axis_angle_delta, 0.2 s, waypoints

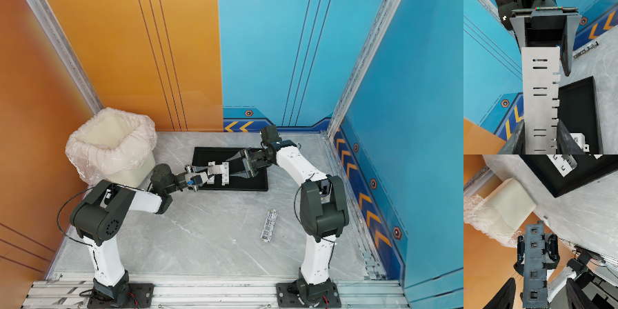R 386 -55 190, 1 90 -43, -70 -30 -65, 53. L 388 21 165, 41 -91 -1, -67 -30 -68, 32. Camera -122 -57 871, 64 0 -77, 0 -100 0

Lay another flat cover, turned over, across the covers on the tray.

right position: 0.2 2.0 0.0; rotation: -0.02 -0.98 -0.20 1.9; gripper: 5.4
left position: 0.0 0.0 -0.2; rotation: 0.29 0.71 0.64 0.5; gripper: 2.2
